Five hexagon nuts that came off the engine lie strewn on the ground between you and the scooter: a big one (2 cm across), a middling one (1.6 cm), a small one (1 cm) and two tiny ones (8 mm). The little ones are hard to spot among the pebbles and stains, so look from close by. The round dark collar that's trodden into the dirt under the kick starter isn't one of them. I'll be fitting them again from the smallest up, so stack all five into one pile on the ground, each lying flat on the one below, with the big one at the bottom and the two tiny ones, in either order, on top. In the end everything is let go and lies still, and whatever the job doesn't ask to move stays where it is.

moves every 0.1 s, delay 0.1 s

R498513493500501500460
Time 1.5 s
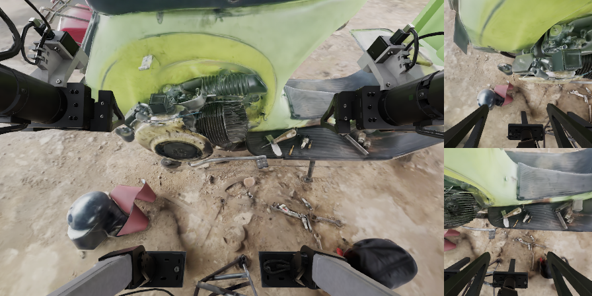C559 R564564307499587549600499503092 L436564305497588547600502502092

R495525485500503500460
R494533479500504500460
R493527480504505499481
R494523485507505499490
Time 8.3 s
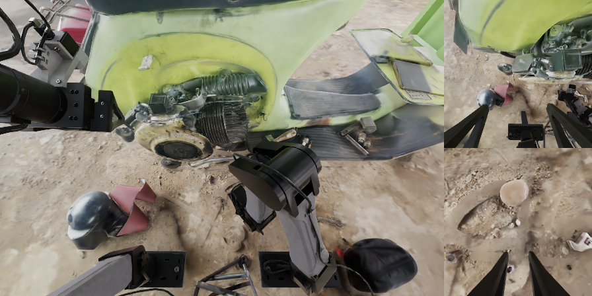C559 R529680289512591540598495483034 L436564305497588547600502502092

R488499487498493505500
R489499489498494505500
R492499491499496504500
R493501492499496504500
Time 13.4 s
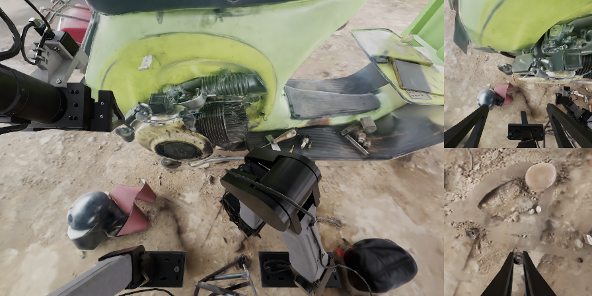C559 R521679284505593535600497495016 L436564305497588547600502502092

R470490516501499500500
R475491513501499500500
R474491514
R478492511
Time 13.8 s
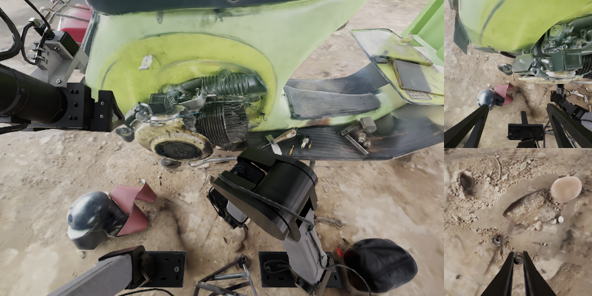C559 R509678290502593536600498499016 L436564305497588547600502502092

R484497508501500499500
R488500506
R491503505
R493503503500500499500
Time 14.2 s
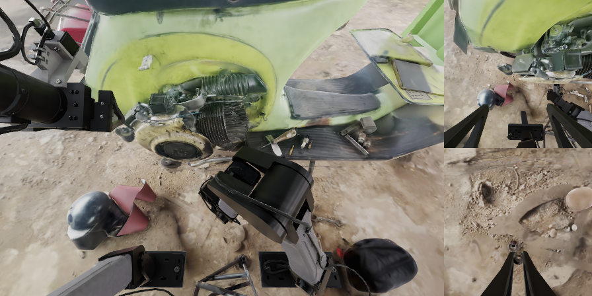C559 R504678292501593536600498500016 L436564305497588547600502502092

R495502502
R496504502
R496506502
R497507501
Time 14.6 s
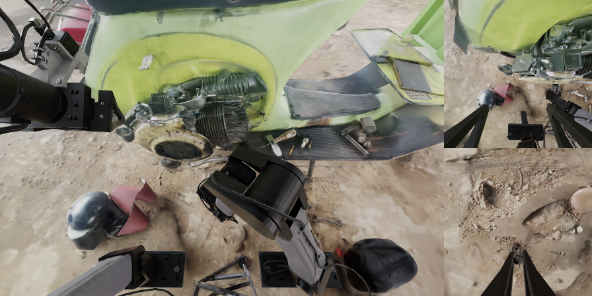C559 R503680293503594535600497501016 L436564305497588547600502502092

R496505502
R495502503
R494499504
R493497504503500502500
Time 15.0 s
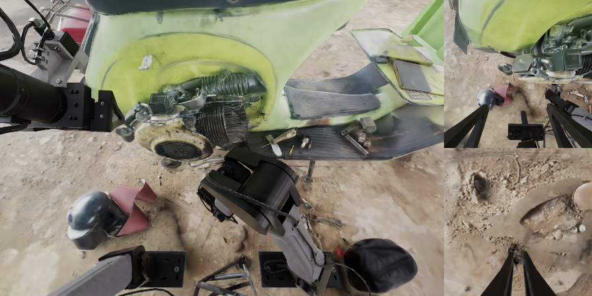C559 R504682292504594534600495501016 L436564305497588547600502502092

R493497504503500502500
R494497504503500502500
R494497505503500502500
R495497505503501502500
R496498504
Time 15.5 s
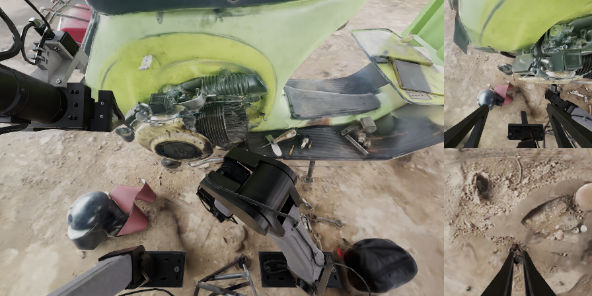C559 R503682292504594535600496501016 L436564305497588547600502502092

R497498503
R498499502
hold
hold
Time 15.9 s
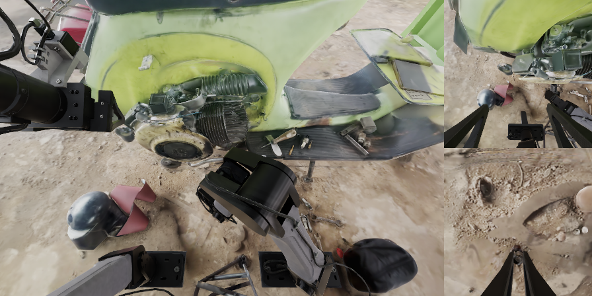C559 R502681293503593536600497500016 L436564305497588547600502502092

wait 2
R498501501
R497502501
R498503501499499499500
R501505498
R503506496498499498500
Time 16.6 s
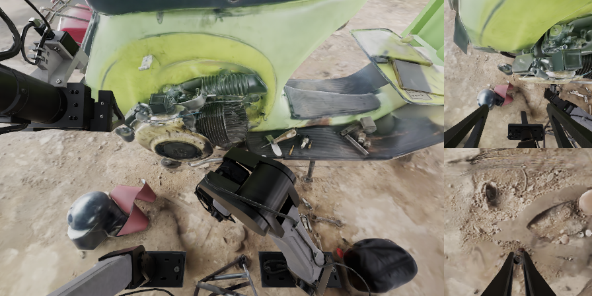C559 R500681294502593537600498500016 L436564305497588547600502502092

R504505496498499498500
R504504496
R503503497
R503503497
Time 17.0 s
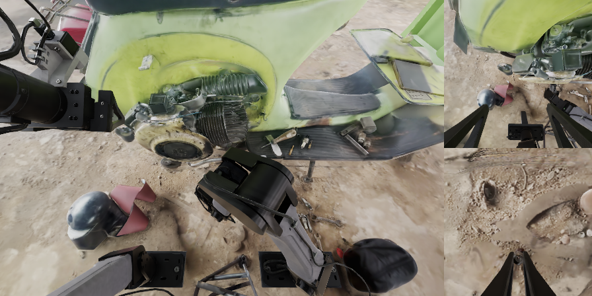C559 R501682294502593537600498500016 L436564305497588547600502502092

R503503497
R502502497
R502502498
R501501498
R501501498
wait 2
R502500498
R502499497
R502500498
R502501498
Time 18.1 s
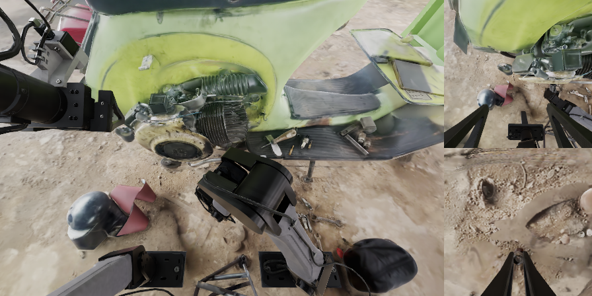C559 R501682294503593537600497501016 L436564305497588547600502502092

R502501498
R502501497
R502501497
R503501497
R502501497
R502501497
R502501497
R502501497
R502501497
R502500498
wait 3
